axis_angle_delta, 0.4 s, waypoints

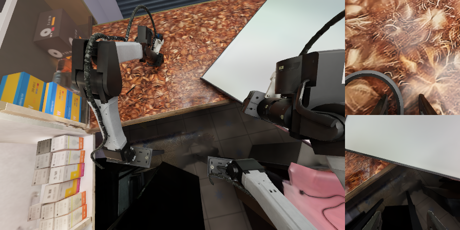R 224 -228 200, 48 -14 -87, -29 -96 0, 56. L 556 176 14, 56 -19 -81, -33 -94 0, 38. Camera 53 1 559, 29 9 -95, 13 -99 -6

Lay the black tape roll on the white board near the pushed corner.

right position: 0.0 0.0 0.0; rotation: -0.16 0.92 -0.35 0.1; gripper: 5.7
left position: -0.7 0.2 -1.0; rotation: -0.28 0.96 -0.09 0.7; gripper: 0.2
